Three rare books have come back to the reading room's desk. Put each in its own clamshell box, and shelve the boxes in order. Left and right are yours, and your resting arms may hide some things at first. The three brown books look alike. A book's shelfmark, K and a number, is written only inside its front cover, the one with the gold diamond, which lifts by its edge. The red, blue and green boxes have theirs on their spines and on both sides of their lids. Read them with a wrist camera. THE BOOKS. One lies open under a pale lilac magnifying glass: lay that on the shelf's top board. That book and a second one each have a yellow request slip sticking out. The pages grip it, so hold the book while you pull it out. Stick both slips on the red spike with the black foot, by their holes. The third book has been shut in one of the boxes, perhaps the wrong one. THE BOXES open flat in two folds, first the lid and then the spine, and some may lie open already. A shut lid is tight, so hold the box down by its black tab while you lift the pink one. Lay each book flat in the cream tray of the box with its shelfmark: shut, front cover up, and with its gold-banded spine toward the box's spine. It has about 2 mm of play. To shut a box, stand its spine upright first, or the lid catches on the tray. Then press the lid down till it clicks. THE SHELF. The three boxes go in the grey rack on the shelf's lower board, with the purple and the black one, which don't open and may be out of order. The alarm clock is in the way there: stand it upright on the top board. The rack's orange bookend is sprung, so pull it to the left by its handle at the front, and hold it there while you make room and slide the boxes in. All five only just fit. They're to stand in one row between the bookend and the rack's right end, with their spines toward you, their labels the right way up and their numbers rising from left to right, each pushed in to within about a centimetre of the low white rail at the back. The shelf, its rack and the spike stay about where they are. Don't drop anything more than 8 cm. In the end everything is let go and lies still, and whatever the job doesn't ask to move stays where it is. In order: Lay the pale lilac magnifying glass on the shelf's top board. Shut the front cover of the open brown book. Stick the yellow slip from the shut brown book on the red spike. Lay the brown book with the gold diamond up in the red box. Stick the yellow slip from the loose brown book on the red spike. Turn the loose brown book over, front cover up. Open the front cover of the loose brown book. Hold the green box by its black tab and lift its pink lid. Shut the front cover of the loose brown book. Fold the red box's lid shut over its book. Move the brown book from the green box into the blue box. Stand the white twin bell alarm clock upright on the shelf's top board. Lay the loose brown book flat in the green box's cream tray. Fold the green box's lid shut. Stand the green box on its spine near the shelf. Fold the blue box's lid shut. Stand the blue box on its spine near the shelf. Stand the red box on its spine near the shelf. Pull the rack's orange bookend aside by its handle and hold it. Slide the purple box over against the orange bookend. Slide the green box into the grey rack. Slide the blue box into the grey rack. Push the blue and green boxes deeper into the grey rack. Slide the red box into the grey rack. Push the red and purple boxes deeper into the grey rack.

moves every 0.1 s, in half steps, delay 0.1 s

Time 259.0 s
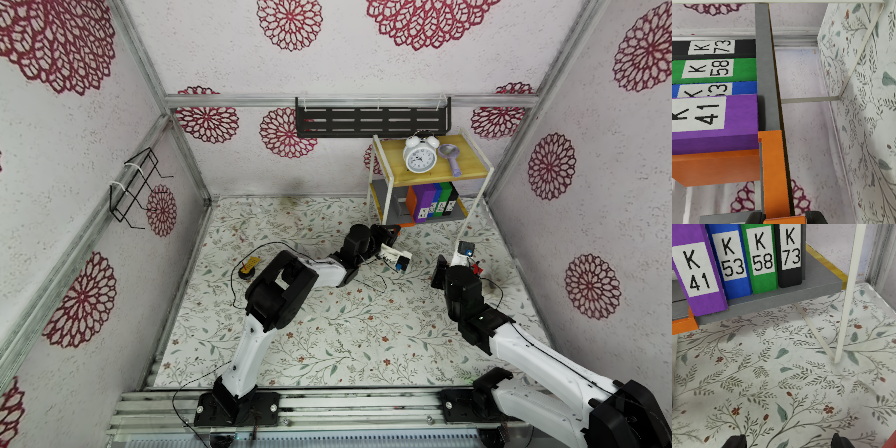C550 R582675356524532592596504474046 L550679389577511563489599496018

R549578401510568514507 L524504502
R541610450510562514505 L524502500503504496490
R543624495506554503500 L509502497503504496490
R536616514504540499500 L492500497505506495490
R541568521508534499500 L475502494505506497490
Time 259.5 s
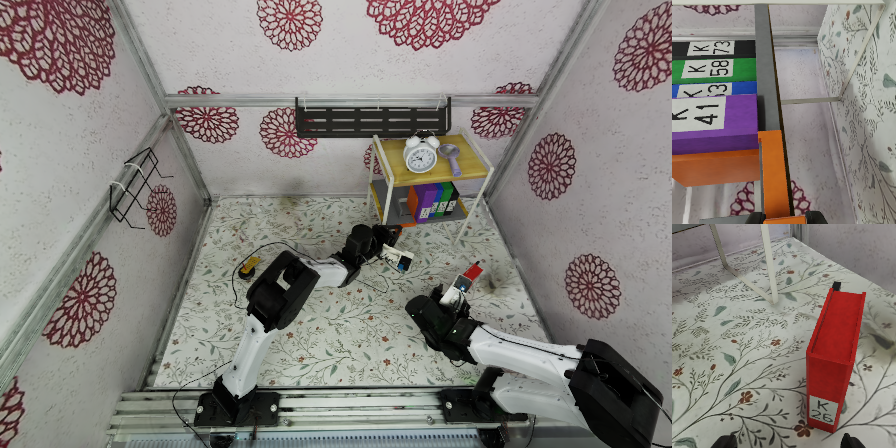C550 R585698344552537577582503443054 L551679389577510564490599496018

R544532526507532495500 L461500491505506497490
R534504516509522495500 L455500490500506498490
R519488509509512495500 L455504492500504500490
R510482500511506496500 L472504495
R511484496507506493500 L487502496
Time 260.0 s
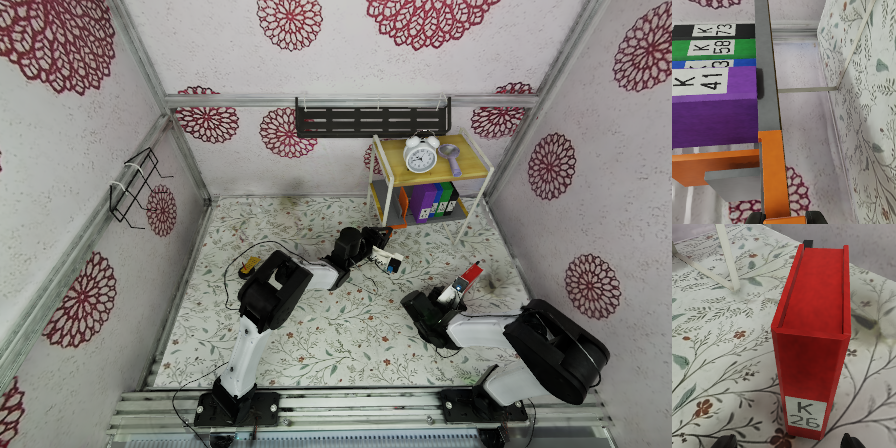C550 R589704348560537571575504434054 L543679388577509564490599497018

R511486494507504493500
R511486494505504493500
R509488493505504493500
R509492493503504494500
R507498495
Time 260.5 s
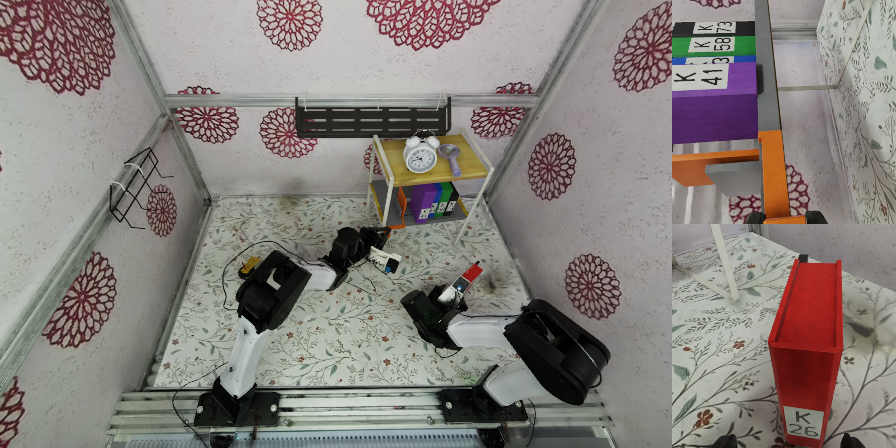C550 R590702348562534571574505433054 L542679388577509564490599497018

R505500495
R503502496
R501504496
R500504498
hold
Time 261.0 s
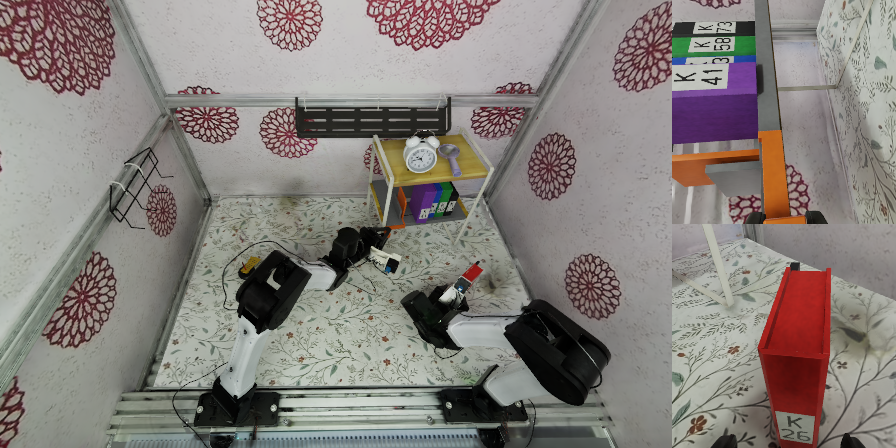C550 R591702347564533570573504432054 L542679388577509564490599497018

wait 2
R512510512496506499500
R526516525492514497500
R535520534490520496500
R533518542492522497500
R522512538496516499500
